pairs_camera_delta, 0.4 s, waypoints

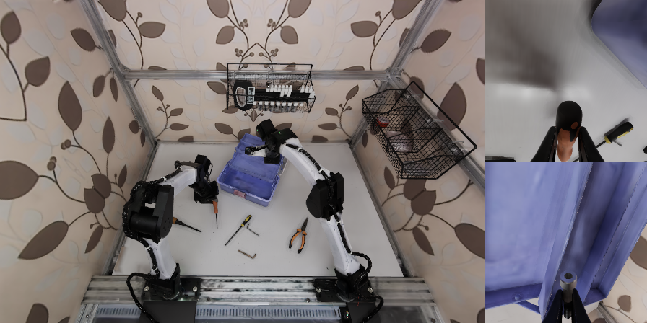R 131 -25 970, 7 19 98, 9 -98 18, 8. L -127 171 933, 30 59 75, 93 -35 -10, 21. Camera 885, -1 -64 -77

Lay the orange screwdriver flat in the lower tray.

R: position x=+6 y=-11 z=+7 rotation rx=+1.7 ry=+0.7 rz=+0.3 grip=-7 | L: position x=+2 y=-14 z=-10 rotation rx=+1.1 ry=+0.7 rz=+0.1 grip=-7
